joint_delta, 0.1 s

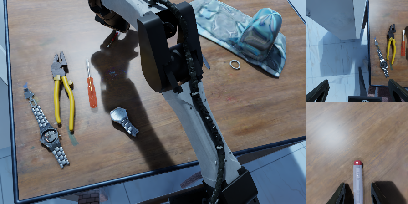R joints 18 154 139 -55 28 51, 581 -126 16, 43 -36 -83, -62 -79 3, 42. L joints 14 78 98 -84 5 10, 273 280 300, 44 2 -90, 4 -100 0, 93. Camera 41 -21 542, 41 -22 -89, -26 -96 12

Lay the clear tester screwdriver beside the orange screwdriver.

R500506512492500501501
